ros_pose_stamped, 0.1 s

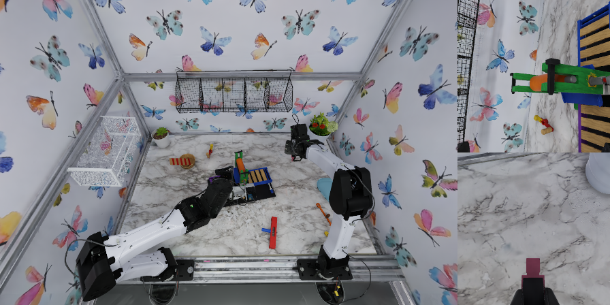R 517 -268 130, 63 -17 -76, -23 -97 3, 15. L 270 51 243, 83 -39 -39, -48 -14 -87, 94. Camera -117 68 881, 63 0 -78, -1 -100 0
right_pose: {position: {x: 0.5166, y: -0.2677, z: 0.1301}, orientation: {x: 0.932, y: -0.102, z: 0.345, w: 0.054}}
right_gripper: {position: 0.0152}
left_pose: {position: {x: 0.2699, y: 0.0513, z: 0.2429}, orientation: {x: -0.559, y: 0.620, z: -0.508, w: 0.213}}
left_gripper: {position: 0.0939}

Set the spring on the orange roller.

right_pose: {position: {x: 0.5078, y: -0.2353, z: 0.1663}, orientation: {x: 0.926, y: -0.090, z: 0.365, w: 0.038}}
right_gripper: {position: 0.0000}
left_pose: {position: {x: 0.2547, y: 0.0599, z: 0.2468}, orientation: {x: -0.546, y: 0.585, z: -0.544, w: 0.254}}
left_gripper: {position: 0.0948}
